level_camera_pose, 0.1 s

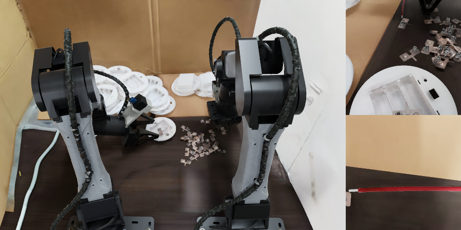R 138 706 567, -1 100 6, 99 0 15, 32. L -69 693 551, 88 42 24, 26 1 -97, 55. Camera 719, -1 75 66, 100 1 0
R535677392499600506599500515032 L483673388588542524526501403055

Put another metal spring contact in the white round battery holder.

R534679391499600505599500515025 L482676387585547523527499404055
